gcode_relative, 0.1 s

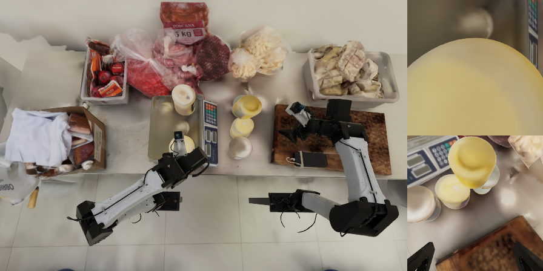R 312 -244 204, 41 55 -73, 81 -59 1, 94. L 182 181 163, 49 6 -87, 11 -99 -1, 94. Camera 16 89 954, 30 1 -95, 1 -100 -1

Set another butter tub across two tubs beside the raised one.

T1 G91 G1 X-0.9 Y0.1 Z0.0 A0.0 B0.0 C0.0 S94.6
T2 G91 G1 X0.0 Y0.0 Z0.0 A0.0 B0.0 C0.0 S78.4
